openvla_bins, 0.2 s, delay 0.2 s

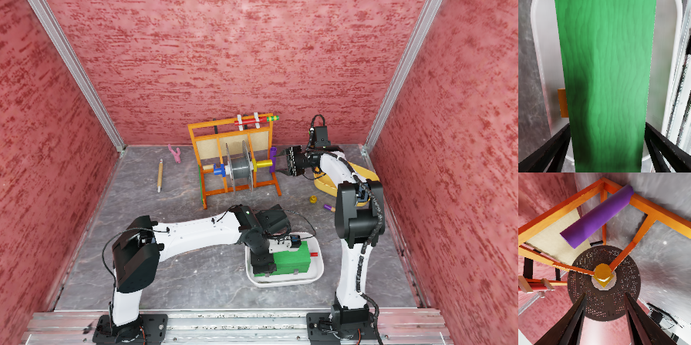R 69 -35 959, -78 8 62, 16 98 8, 49. L 27 262 817, 26 59 76, 8 78 -63, 92. Camera 883, 0 -63 -77

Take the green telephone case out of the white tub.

128 128 128 128 128 128 138 129 130 131 128 128 128 254
